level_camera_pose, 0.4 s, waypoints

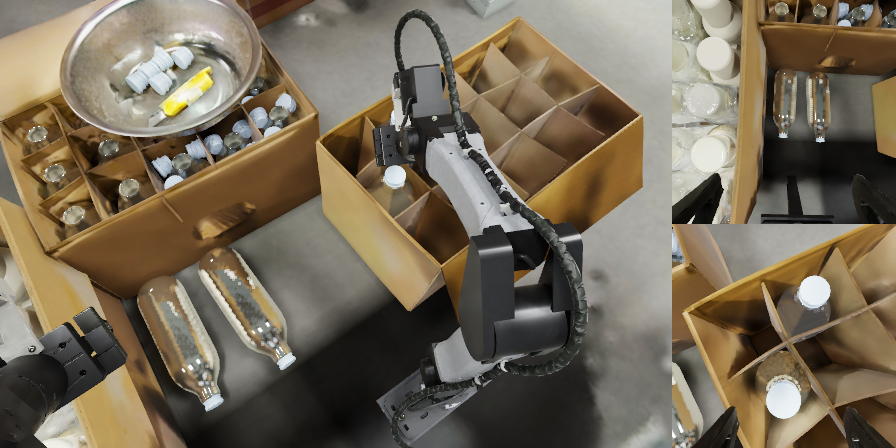R 119 690 454, -6 86 51, 99 -2 15, 73. L -294 501 63, -27 87 41, 82 -2 57, 93. Camera 1127, 0 92 40, 100 0 0
R530672363494586551599498515073 L426625266473587541582498557093

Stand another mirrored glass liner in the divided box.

R499676336475588540584499555074
